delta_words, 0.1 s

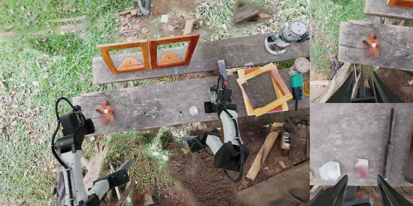R 347 1030 174, -1 98 21, 99 -1 12, 65. L -349 877 55, -10 93 36, 96 1 26, 39. Camera 1093, 0 98 18, 100 0 0

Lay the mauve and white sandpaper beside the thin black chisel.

R up 53 near 14 tipnear 2 tipleft 1 open 1 L right 0 open 1
